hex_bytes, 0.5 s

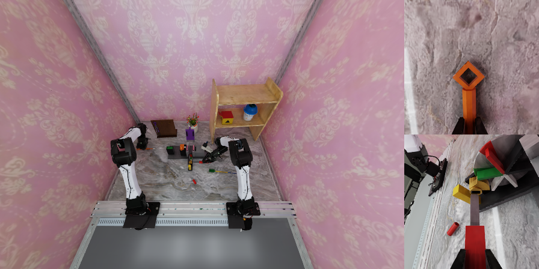R 16 833 406, -83 39 -40, 0 71 70, 20. L -486 883 547, -25 97 0, -1 0 100, 11. Camera 898, 0 79 62, 100 0 0

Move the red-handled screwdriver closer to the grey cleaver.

8177FA81B8197F080EEC9800800800800800800F95
